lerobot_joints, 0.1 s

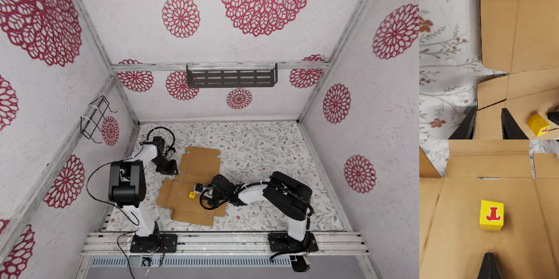R joints 56 110 47 19 -19 -16, 202 96 16, 12 75 -65, 99 -16 0, 0. L joints 1 107 71 -54 19 9, 326 250 50, 0 -33 -94, -16 -93 33, 31. Camera -126 41 891, 63 1 -78, -1 -100 -2
{"right_j1.pos": 56.4, "right_j2.pos": 109.8, "right_j3.pos": 46.9, "right_j4.pos": 19.1, "right_j5.pos": -18.9, "right_j6.pos": -15.6, "right_grip.pos": 0, "left_j1.pos": 0.9, "left_j2.pos": 106.8, "left_j3.pos": 71.1, "left_j4.pos": -54.5, "left_j5.pos": 19.5, "left_j6.pos": 9.1, "left_grip.pos": 34}

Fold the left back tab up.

{"right_j1.pos": 56.4, "right_j2.pos": 109.8, "right_j3.pos": 46.9, "right_j4.pos": 19.1, "right_j5.pos": -18.9, "right_j6.pos": -15.5, "right_grip.pos": 0, "left_j1.pos": 1.5, "left_j2.pos": 107.7, "left_j3.pos": 68.7, "left_j4.pos": -49.5, "left_j5.pos": 20.0, "left_j6.pos": 8.7, "left_grip.pos": 35}
